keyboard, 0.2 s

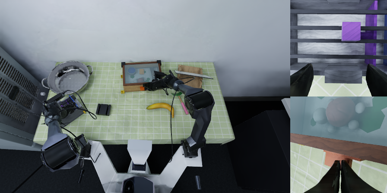R 26 861 511, -57 78 26, 82 53 22, 0. L -446 832 311, -22 94 25, 74 0 67, 65. Camera 938, 2 89 46, 100 -2 0

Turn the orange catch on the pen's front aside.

L> a1 x1
